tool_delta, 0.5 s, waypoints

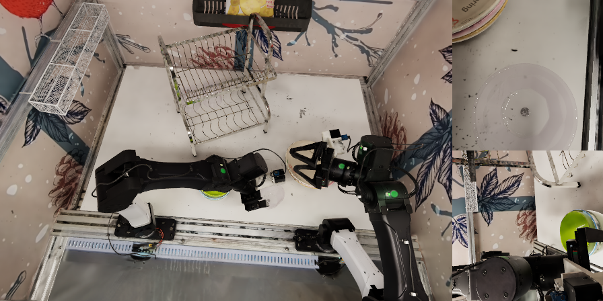R 200 650 313, -86 32 40, 32 95 -8, 90. L 132 836 293, 61 79 6, 11 -1 -99, 90. Camera 951, 1 88 47, 100 -1 0

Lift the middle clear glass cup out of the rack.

R500500500500501500501 L506500491500501502501
